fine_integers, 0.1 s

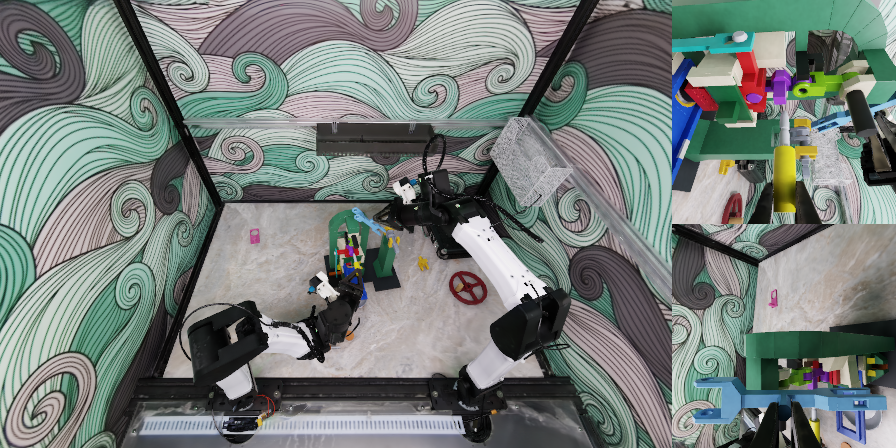R 388 -64 302, 37 74 -56, 11 -64 -76, 10. L 276 -6 183, 93 -36 -4, 2 -6 100, 15. Camera -126 57 887, 64 0 -76, 0 -100 0
38826,-6445,30157,-22093,795,-4871,968,27628,-615,18326,14243,9256,9588,1521

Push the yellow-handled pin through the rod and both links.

38852,-6468,30154,-22105,805,-4890,0,28067,-507,19988,13541,9490,9462,0
